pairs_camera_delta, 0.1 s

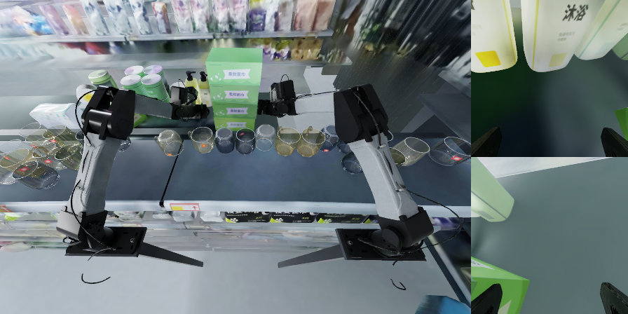R 151 -247 833, -37 -20 91, 93 0 37, 92. L -188 -242 858, 33 -25 91, 94 8 -32, 92. Camera 545, -3 -59 -81

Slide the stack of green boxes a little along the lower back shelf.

R: position x=-28 y=-19 z=-8 rotation rx=+4.8 ry=-6.0 rz=-6.3
